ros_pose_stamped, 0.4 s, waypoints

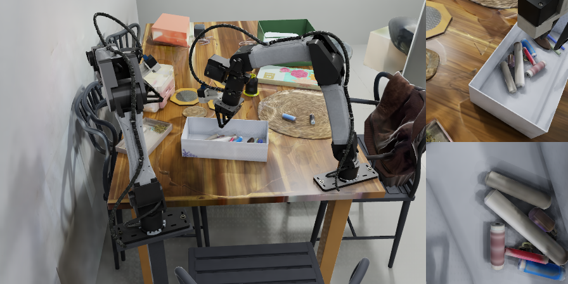R 274 1 111, 11 21 -97, 70 -71 -7, 29. L 360 196 201, 1 -83 -55, -99 -9 12, 37. Camera -790 398 873, 76 -26 -60, -33 -95 -1
right_pose: {position: {x: 0.2744, y: 0.0009, z: 0.1108}, orientation: {x: -0.920, y: -0.373, z: -0.091, w: 0.075}}
right_gripper: {position: 0.0286}
left_pose: {position: {x: 0.3598, y: 0.1964, z: 0.2010}, orientation: {x: 0.669, y: -0.573, z: 0.313, w: 0.355}}
left_gripper: {position: 0.0370}

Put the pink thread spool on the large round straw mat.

right_pose: {position: {x: 0.2751, y: 0.0075, z: 0.0255}, orientation: {x: -0.923, y: -0.375, z: -0.060, w: 0.059}}
left_pose: {position: {x: 0.3589, y: 0.1962, z: 0.2021}, orientation: {x: 0.668, y: -0.573, z: 0.313, w: 0.357}}
left_gripper: {position: 0.0373}
